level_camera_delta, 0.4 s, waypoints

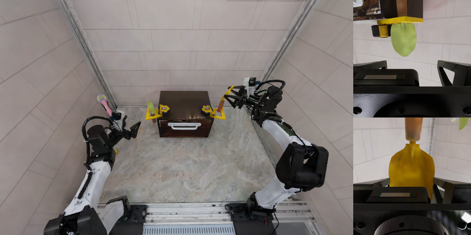R 271 430 532, -85 -5 52, -52 4 -85, 67. L -229 522 417, 44 10 89, -89 -3 45, 86. Camera 811, 0 77 64, 100 0 0

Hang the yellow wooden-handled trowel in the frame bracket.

R501553502498502502460 L500500500500500500501
